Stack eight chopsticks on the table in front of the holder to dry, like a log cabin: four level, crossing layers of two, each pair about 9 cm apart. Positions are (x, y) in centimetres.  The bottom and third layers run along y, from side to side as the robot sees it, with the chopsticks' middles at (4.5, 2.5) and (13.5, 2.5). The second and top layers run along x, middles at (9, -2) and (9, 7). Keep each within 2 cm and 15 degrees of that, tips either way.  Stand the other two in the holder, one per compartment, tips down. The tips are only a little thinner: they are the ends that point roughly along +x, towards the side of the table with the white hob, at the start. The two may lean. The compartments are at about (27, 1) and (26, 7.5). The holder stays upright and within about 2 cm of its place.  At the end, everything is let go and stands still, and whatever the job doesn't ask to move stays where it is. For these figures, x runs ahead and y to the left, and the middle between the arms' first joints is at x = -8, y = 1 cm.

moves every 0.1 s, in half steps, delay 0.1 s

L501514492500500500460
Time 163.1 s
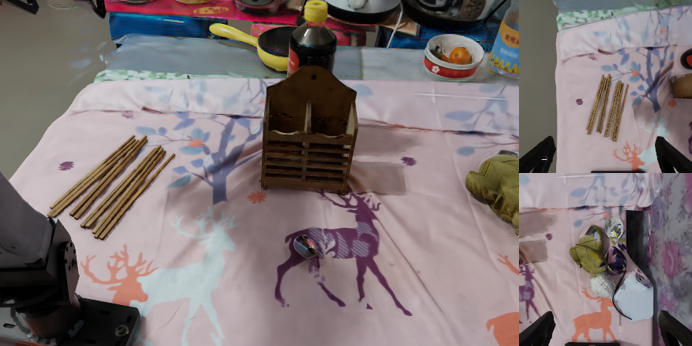C543 R610565363508590543598500482093 L435564397509589545598499482093

L501528484498500500460
L503560461492504503460
L502578447487508505466
L501600431481512508476
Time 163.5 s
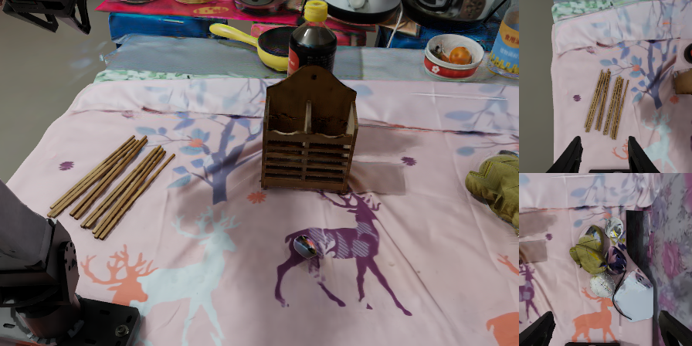C543 R610565363508590543598500482093 L435573392509591541598498481027

L503612426477514510493
L504620420476516513500
L506620420476516513500
L504620420476516513500
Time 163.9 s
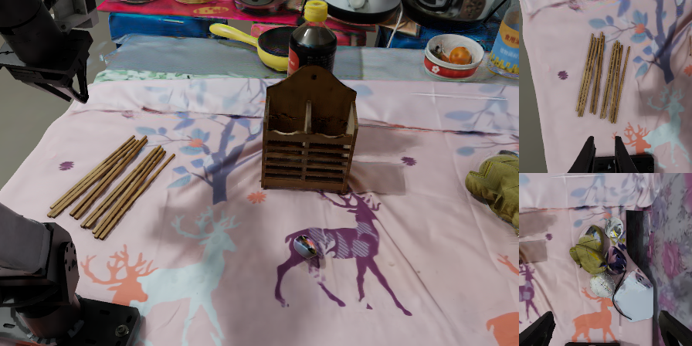C543 R610565363508590543598500482093 L437593378508596526597499474020

L502622422476516513500
L500622423474516513500
L500620421474516513500
L500604433478514512500
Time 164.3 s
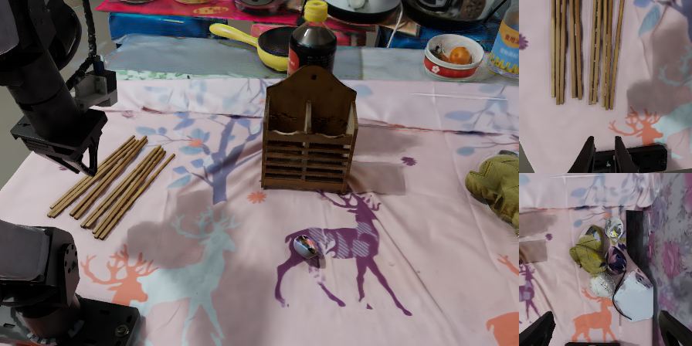C543 R610565363508590543598500482093 L438614364505599510594499466020

L500590445483512509500
L498566468489508508500
L497552482495504505500
L497534492
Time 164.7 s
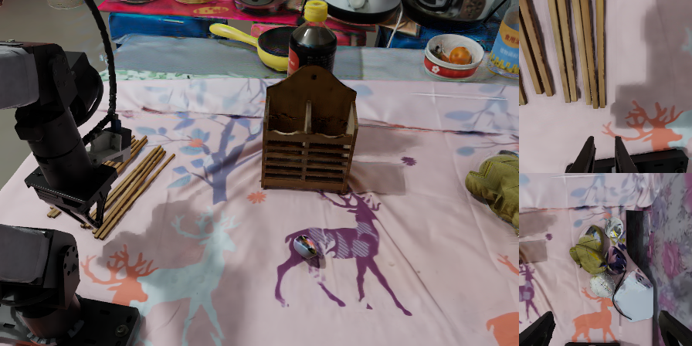C543 R610565363508590543598500482093 L438626358502600503592499461020

L497528494
L497516492
L496510491
L498506488494502503500
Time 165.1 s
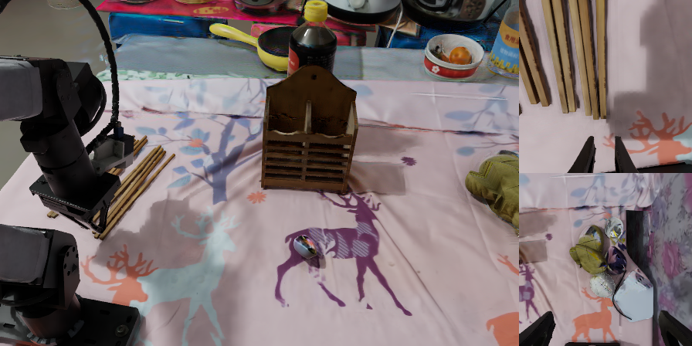C543 R610565363508590543598500482093 L438628359502600505592500461020

L497508484492502503500
L497508484492500503500
L497506482492500503500
L497506484492500501500
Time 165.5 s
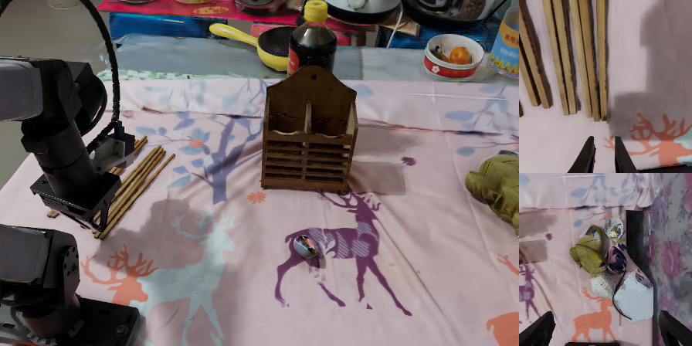C543 R610565363508590543598500482093 L438629359501600505592501460020

L497504486494500501500
L498502488
L499500492
L499500496
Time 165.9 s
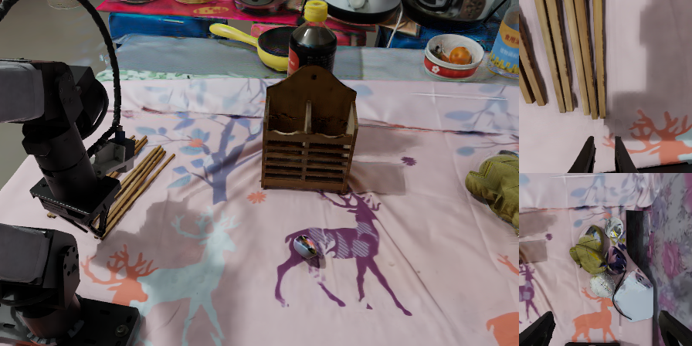C543 R610565363508590543598500482093 L438630357501600502592500460020

hold
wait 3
L499506494500496500500
L500512488500492500500
L500518488500494500500
